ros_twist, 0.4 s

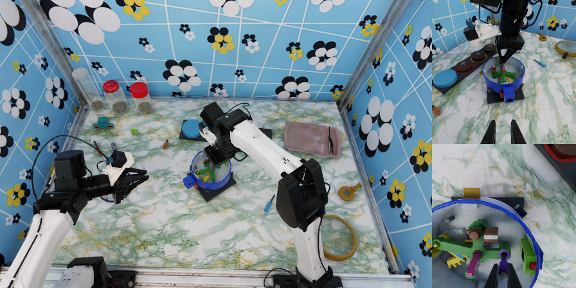R 366 -37 117, 15 12 -98, 60 -80 0, 9. L 250 177 215, 44 -83 -33, -88 -47 1, 15. Camera -93 -31 884, 56 1 -83, 2 -100 1

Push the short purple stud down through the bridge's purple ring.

right_twist: {linear: {x: 0.001, y: -0.001, z: -0.026}, angular: {x: 0.00, y: 0.00, z: 0.00}}
right_gripper: {position: 0.000}
left_twist: {linear: {x: 0.000, y: 0.000, z: 0.000}, angular: {x: 0.00, y: 0.00, z: 0.00}}
left_gripper: {position: 0.014}
